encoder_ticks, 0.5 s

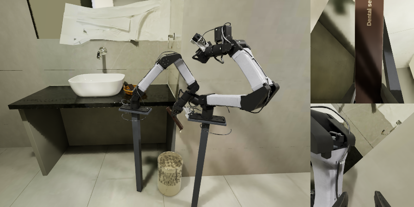R joints 46 15 61 -57 0 -41, 91 -128 357, 67 71 -21, 65 -42 63, 37. L joints -69 131 77 -66 -8 17, 121 -6 -53, -3 52 -85, -100 -4 2, 30. Camera -856 -182 431, 88 28 -38, 30 -95 0
2571,2224,2741,1401,2046,1586,37,1264,3536,2928,1295,1957,2238,30

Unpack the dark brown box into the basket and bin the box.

2571,2224,2741,1401,2046,1586,38,1240,3782,3083,1239,1956,2168,0
